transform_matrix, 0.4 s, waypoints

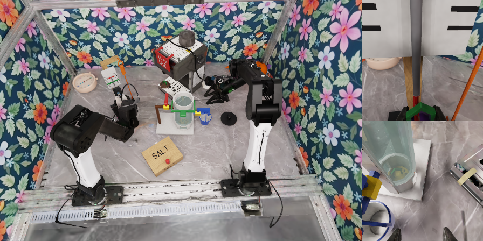R 394 -184 119, -5 76 -65, 100 8 0, 39. L 423 229 134, 91 40 -12, 40 -91 2, 24. Camera -188 -35 875, 53 -2 -85, -5 -100 -1
right matrix: -0.052 0.997 -0.054 0.394 0.645 0.075 0.761 -0.184 0.763 0.005 -0.647 0.119; gripper: 0.039
left matrix: 0.100 0.404 0.909 0.423 0.064 -0.915 0.399 0.229 0.993 0.018 -0.118 0.134; gripper: 0.024

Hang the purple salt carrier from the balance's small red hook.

right matrix: -0.052 0.997 -0.055 0.394 0.645 0.076 0.760 -0.184 0.762 0.004 -0.647 0.119; gripper: 0.040
left matrix: 0.130 0.397 0.909 0.421 0.050 -0.918 0.394 0.231 0.990 -0.006 -0.139 0.105; gripper: 0.010
